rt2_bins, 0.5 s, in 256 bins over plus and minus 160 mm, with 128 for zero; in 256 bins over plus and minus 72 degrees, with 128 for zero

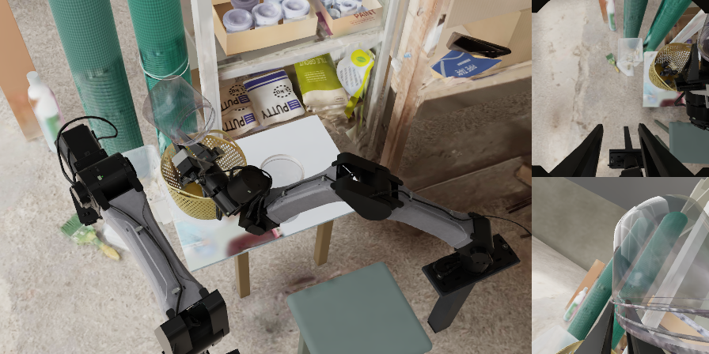R 421 187 584, 85 31 43, 5 -85 52, 15. L 274 367 651, 50 -1 -86, -3 -100 -1, 50. Camera -409 373 1566, 54 -25 -80, -42 -91 0

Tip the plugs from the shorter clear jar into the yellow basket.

0 128 128 129 128 128 128 255 128 128 128 128 128 128 116
